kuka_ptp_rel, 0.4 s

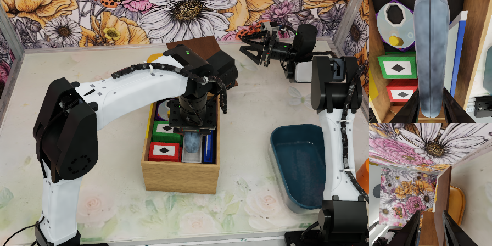R joints -5 153 108 50 -74 86, 602 -196 119, 36 93 1, 14 -4 -99, 42. L joints -54 111 100 -72 -8 -46, 250 -4 148, 17 -3 -98, -13 -99 0, 38. Camera -240 47 813, 61 -4 -79, -6 -100 0

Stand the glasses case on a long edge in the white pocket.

R: PTP_REL {A1 1.35, A2 4.73, A3 0.81, A4 1.12, A5 -0.82, A6 3.14}
R: GRIP(41.6)
L: PTP_REL {A1 -0.04, A2 -0.03, A3 -0.05, A4 -0.06, A5 0.12, A6 -0.02}
L: GRIP(0.0)
